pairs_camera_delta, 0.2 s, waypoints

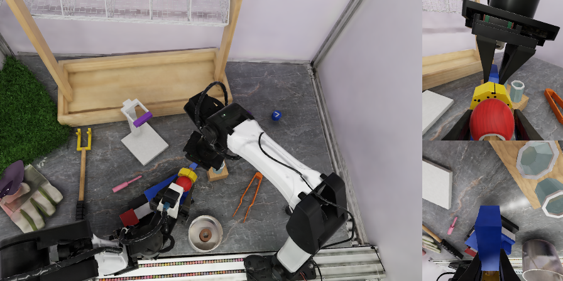R -44 61 779, -37 43 82, 85 51 12, 18. L -75 121 753, 40 -77 49, 90 42 -8, 43. Camera 865, 11 -43 -90

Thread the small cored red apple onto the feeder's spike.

R: rotation rx=+0.1 ry=+0.0 rz=+0.1 grip=-18 | L: position x=+0 y=-1 z=+2 rotation rx=+0.0 ry=-0.1 rz=+0.0 grip=-6
